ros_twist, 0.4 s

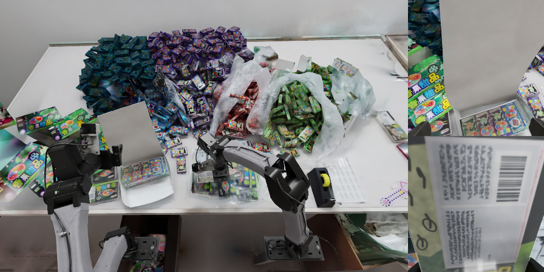R 300 -42 49, 12 -2 -99, 99 11 11, 88. L 273 349 306, 84 -2 -54, -2 -100 0, 92. Camera -96 4 917, 56 2 -83, 0 -100 -3

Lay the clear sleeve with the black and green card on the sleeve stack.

right_twist: {linear: {x: -0.002, y: 0.000, z: -0.002}, angular: {x: 0.00, y: 0.00, z: 0.00}}
right_gripper: {position: 0.084}
left_twist: {linear: {x: 0.000, y: 0.000, z: 0.000}, angular: {x: 0.00, y: 0.00, z: 0.00}}
left_gripper: {position: 0.092}
